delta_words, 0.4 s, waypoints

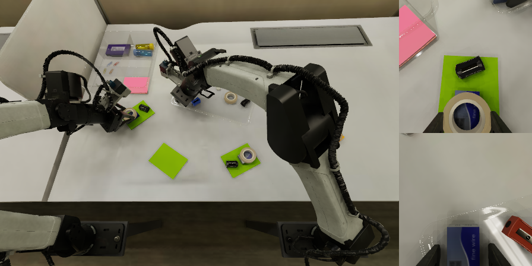R -77 524 391, -38 88 28, 59 0 81, 47. L -259 504 307, 45 77 46, 70 1 -71, 46. Camera 541, -2 91 42, 100 3 0

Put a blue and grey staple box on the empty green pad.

R up 2 near 2 tipaway 0 close 1 L down 2 near 1 tipaway 0 close 10
